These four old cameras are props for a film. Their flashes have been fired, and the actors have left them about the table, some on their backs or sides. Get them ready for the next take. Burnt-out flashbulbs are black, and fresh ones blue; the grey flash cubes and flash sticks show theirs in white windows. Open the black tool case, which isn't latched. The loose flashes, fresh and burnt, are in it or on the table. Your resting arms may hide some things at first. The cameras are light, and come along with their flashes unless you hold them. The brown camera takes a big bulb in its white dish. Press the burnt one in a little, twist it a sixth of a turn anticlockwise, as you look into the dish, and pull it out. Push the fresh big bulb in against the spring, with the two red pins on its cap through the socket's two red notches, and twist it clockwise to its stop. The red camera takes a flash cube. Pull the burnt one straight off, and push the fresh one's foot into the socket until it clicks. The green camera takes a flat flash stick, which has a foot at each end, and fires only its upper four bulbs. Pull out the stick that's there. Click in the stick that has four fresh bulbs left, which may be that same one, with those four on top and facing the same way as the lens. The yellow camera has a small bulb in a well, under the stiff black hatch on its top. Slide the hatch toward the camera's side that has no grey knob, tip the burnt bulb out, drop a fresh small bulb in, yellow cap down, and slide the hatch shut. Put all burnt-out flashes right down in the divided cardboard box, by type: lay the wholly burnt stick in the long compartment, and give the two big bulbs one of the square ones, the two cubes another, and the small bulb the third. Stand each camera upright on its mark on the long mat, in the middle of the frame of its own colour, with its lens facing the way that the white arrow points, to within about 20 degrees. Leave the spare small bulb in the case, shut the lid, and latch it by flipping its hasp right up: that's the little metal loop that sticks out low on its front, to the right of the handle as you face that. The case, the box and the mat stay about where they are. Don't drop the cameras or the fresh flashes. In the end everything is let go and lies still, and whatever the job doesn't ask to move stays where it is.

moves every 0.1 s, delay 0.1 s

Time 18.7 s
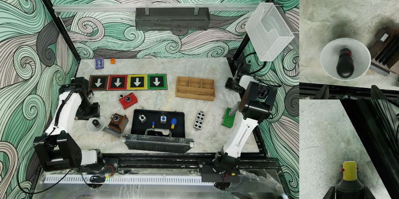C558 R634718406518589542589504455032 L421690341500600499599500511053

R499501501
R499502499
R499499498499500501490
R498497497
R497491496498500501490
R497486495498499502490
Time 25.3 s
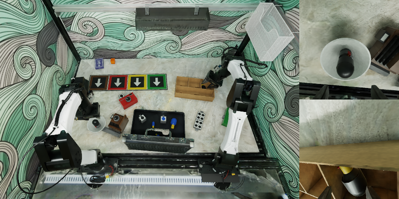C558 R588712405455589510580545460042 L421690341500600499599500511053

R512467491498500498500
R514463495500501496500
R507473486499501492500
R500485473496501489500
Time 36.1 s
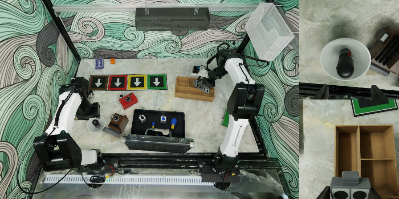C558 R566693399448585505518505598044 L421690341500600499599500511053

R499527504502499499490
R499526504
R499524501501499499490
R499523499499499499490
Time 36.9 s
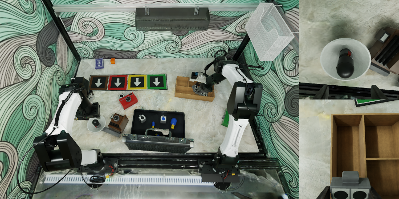C558 R566702398448585506518503598044 L421690341500600499599500511053

R499511498
R499511498
R499511498
R499510498
R499509499
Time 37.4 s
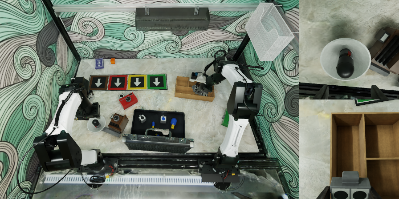C558 R566703398449586506518504598044 L421690341500600499599500511053

R499506499
R500503500
R500500500
hold
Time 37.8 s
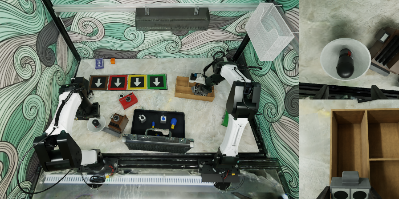C558 R566705398449586505518505598044 L421690341500600499599500511053

hold
R500499500500500500514
R500499500500500500513
R500499500500500500510
hold
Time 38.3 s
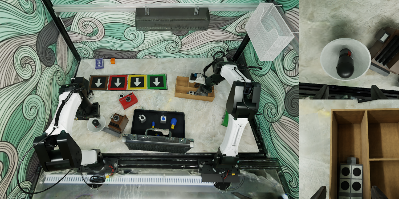C558 R566705398449586505517505598055 L421690341500600499599500511053

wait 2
R500499499
R500499498
R501497497499500500500
R502495496
R505491494498499500500
R507487492497500500500
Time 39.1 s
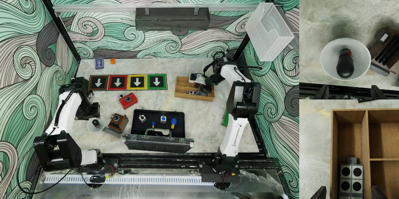C558 R566705398449586504517506598055 L421690341500600499599500511053

R511478492496501500500
R513472492496501500500
R514462498498504499500
R513457502500506497500
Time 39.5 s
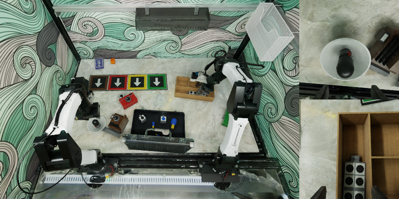C558 R567700397449586502516508598055 L421690341500600499599500511053

R499466498498510494500
R487476492495514492500
R464486477490518489500
R443491466489519488500
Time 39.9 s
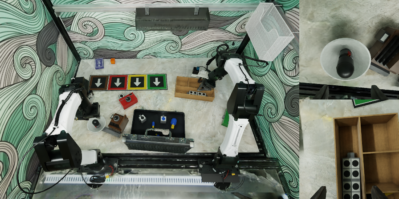C558 R566694397454589503524510597055 L421690341500600499599500511053

R433493462491521487500
R434494465494524486500
R438496469499527487500
R439497472501528488500
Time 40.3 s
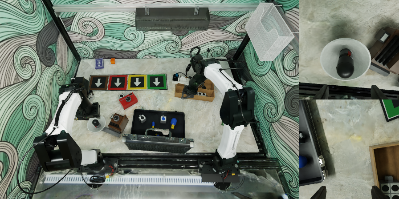C558 R542695382467594495536518592055 L421690341500600499599500511053

R439499472504529490500
R437499474506530491500
R437501473508531494500
R436500473510531496500
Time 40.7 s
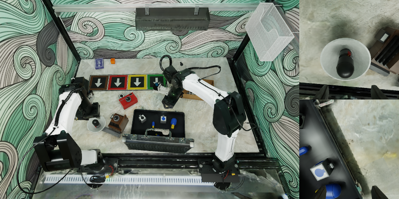C558 R519698368480598498553513584055 L421690341500600499599500511053

R439503474510531499500
R440505475509530501500
R448507481508525502500
R454504487508521503500
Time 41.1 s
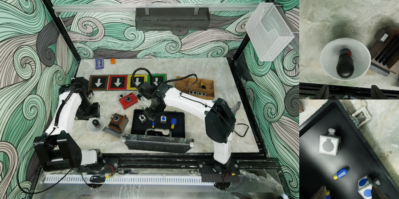C558 R499700352485599506569506573055 L421690341500600499599500511053

R472498499507516504500
R485494508507512504500
R493492513506509504500
R495492515506507503500
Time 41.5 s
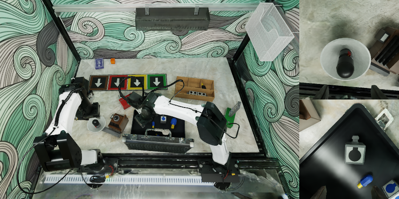C558 R492703347486599510576504565055 L421690341500600499599500511053

R495492514505505503500
R495492513505504503500
R496494511504503503500
R498497508503502502500
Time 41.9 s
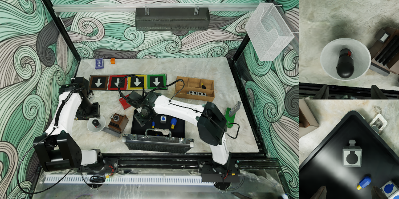C558 R491701348485598513578503563055 L421690341500600499599500511053

R499498505
R500499502
hold
hold
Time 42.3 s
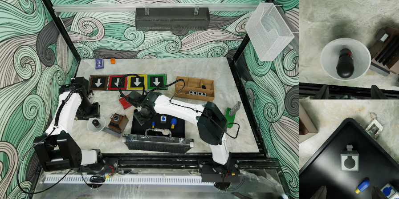C558 R490701350484597516579503561056 L421690341500600499599500511053

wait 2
R498502502501500502500
R494504505503500504500
R494508506504500505500
R496511505504500504500
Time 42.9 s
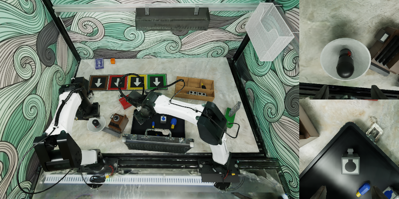C558 R489702351482597517579504561056 L421690341500600499599500511053

R497512505504500504500
R497510505505499505500
R497513505504499504500
R496515506504499503500
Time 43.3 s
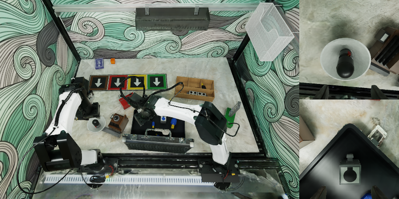C558 R489706352480596519579504561056 L421690341500600499599500511053

R494514507503499503500
R495519507
R499522504500499499500
R501525502499499497500
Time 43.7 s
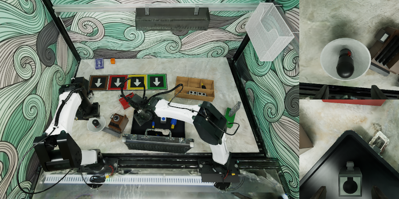C558 R487710354476594523579505561056 L421690341500600499599500511053

R502520500499499497500
R502514499
R503510498
R503509498
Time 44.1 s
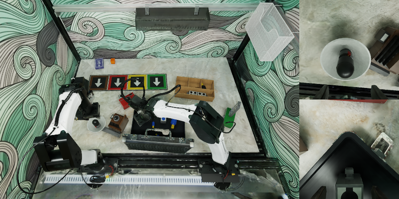C558 R487713355477595522579505560056 L421690341500600499599500511053

R504509497499499497500
R504509497499499497500
R504509497499499498500
R503507498
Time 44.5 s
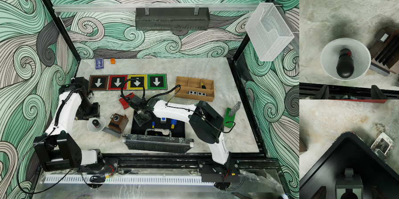C558 R487714355478595522579504561056 L421690341500600499599500511053

R501504498
hold
hold
hold
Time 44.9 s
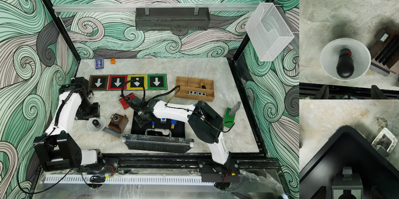C558 R488716354479595522579504561056 L421690341500600499599500511053

R499499500500499500461
R499499500500499500461
R499499500500500500479
R499499500500500500485
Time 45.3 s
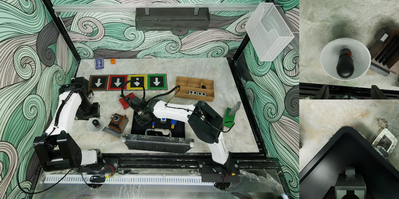C558 R488716354479595522579503561032 L421690341500600499599500511053

R499499500500500500485
R499499500500500500485
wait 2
R500499499
R501500499499500499490
R503497498
R504494498499500498490
R505487496
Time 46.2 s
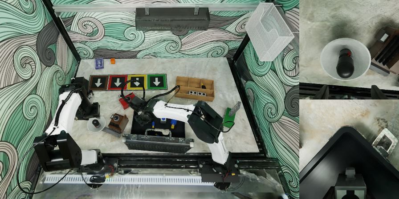C558 R488716354479595522579503561032 L421690341500600499599500511053

R505480496498500498490
R507470500498502499490
R508461503498503501490
R521451517498509503490
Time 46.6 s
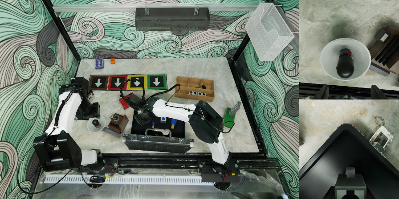C558 R489712354482596520579502561032 L421690341500600499599500511053

R534443529498514506490
R546438543498520509490
R551438549499522511490
R553450551498523512490
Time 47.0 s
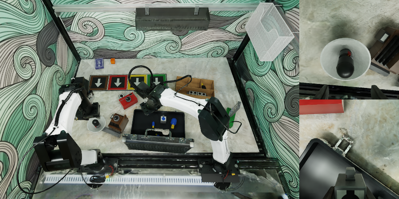C558 R497702363482596520586505552032 L421690341500600499599500511053

R554461550498524512490
R556473551498524512490
R555477553499524512490
R553485555501524513490
